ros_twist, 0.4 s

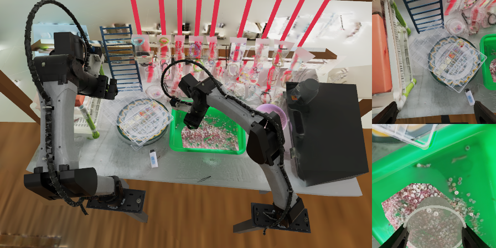R 335 48 73, 6 13 -99, 94 -33 1, 65. L 283 356 302, 46 0 -89, -2 -100 -2, 93. Camera -125 49 871, 48 3 -87, 10 -99 2

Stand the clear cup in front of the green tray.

right_twist: {linear: {x: -0.109, y: 0.014, z: 0.054}, angular: {x: 0.01, y: 0.01, z: 0.47}}
right_gripper: {position: 0.064}
left_twist: {linear: {x: 0.000, y: 0.000, z: 0.000}, angular: {x: 0.00, y: 0.00, z: 0.00}}
left_gripper: {position: 0.093}
